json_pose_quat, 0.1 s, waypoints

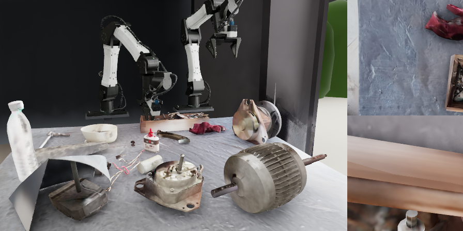R 252 -63 37, 6 -4 -100, 9 -100 4, 18. L 272 272 310, 44 -1 -90, -1 -100 1, 94. Camera 1408 -282 369, -93 26 -26, 27 96 0
{"right": {"position": [0.252, -0.063, 0.037], "rotation": [0.019, 0.998, 0.044, 0.030], "gripper": 0.018}, "left": {"position": [0.272, 0.272, 0.310], "rotation": [0.005, 0.974, -0.003, 0.226], "gripper": 0.094}}

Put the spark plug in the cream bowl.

{"right": {"position": [0.249, -0.065, 0.052], "rotation": [0.016, 0.999, 0.045, 0.020], "gripper": 0.000}}
